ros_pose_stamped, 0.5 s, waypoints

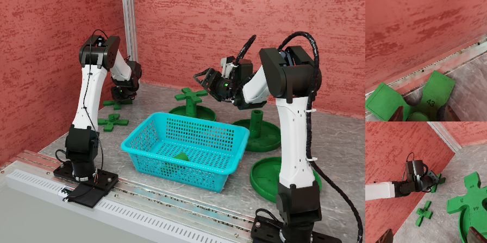R 398 76 210, 40 91 -9, 61 -34 -72, 75. L 500 522 35, 42 72 -56, 87 -49 2, 42. Camera -559 -265 618, 80 35 -49, 40 -92 -1
right_pose: {position: {x: 0.3975, y: 0.0764, z: 0.2098}, orientation: {x: -0.727, y: -0.129, z: -0.377, w: 0.560}}
right_gripper: {position: 0.0752}
left_pose: {position: {x: 0.5002, y: 0.5216, z: 0.0347}, orientation: {x: -0.759, y: -0.451, z: -0.410, w: 0.229}}
left_gripper: {position: 0.0424}

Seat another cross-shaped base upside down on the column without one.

right_pose: {position: {x: 0.3966, y: 0.0758, z: 0.2091}, orientation: {x: -0.728, y: -0.128, z: -0.375, w: 0.559}}
right_gripper: {position: 0.0763}
left_pose: {position: {x: 0.4912, y: 0.5154, z: 0.0473}, orientation: {x: -0.762, y: -0.452, z: -0.400, w: 0.234}}
left_gripper: {position: 0.0000}
